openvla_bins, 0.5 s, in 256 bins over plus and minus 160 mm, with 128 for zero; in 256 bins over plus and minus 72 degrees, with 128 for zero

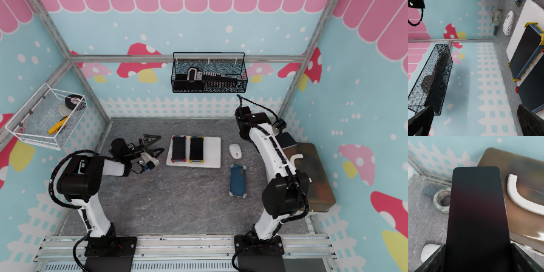R 282 36 783, 68 26 69, 32 73 -60, 75. L -215 40 892, 91 -32 27, -1 64 77, 100. Camera 896, 1 -63 -78

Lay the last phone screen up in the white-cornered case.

58 169 114 130 90 81 154 128 128 128 128 128 128 255
